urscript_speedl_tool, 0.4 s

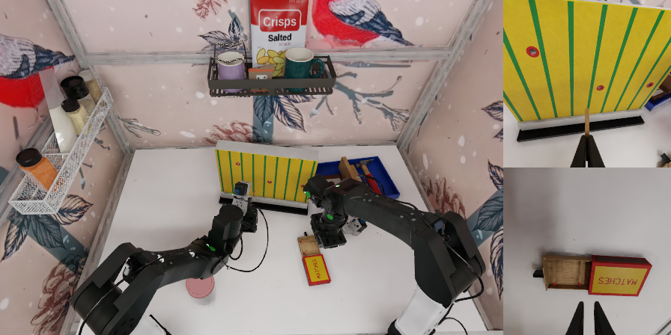R 201 803 390, -4 100 -3, 22 -2 -97, 11. L -12 724 487, 34 29 90, 94 -7 -33, 3. Camera 888, -1 76 65, 100 1 0

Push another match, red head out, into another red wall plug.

speedl(in_tool([0.007, -0.001, 0.070, 0.00, -0.01, 0.03]), a=5) # right
rq_move(226) # right
speedl(in_tool([0.047, -0.035, 0.086, 0.22, 0.04, -0.10]), a=5) # left
rq_move(255) # left
